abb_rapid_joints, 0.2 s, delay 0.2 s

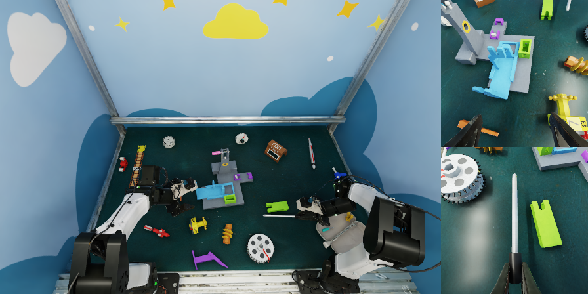R joints -14 90 44 -56 -42 -109, 218 -258 66, 5 68 -73, 100 -6 1, 14. L joints -2 77 42 -27 41 63, 280 181 113, 30 -68 -67, -95 -31 -11, 78. Camera -112 78 906, 63 -3 -78, -2 -100 2
T_ROB_R: MoveAbsJ [-13.9,90.0,44.1,-55.7,-41.6,-109.4], vmax, fine, tool0;
T_ROB_R: g_MoveTo 14.2;
T_ROB_L: MoveAbsJ [-2.1,77.3,42.0,-27.2,40.8,63.0], vmax, fine, tool0;
T_ROB_L: g_MoveTo 77.5;

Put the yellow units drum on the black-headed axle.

T_ROB_R: MoveAbsJ [-3.8,98.4,56.2,-53.5,-43.5,-99.1], vmax, fine, tool0;
T_ROB_R: g_MoveTo 0.0;
T_ROB_L: MoveAbsJ [-7.1,69.9,39.5,-32.0,30.2,59.5], vmax, fine, tool0;
T_ROB_L: g_MoveTo 78.3;
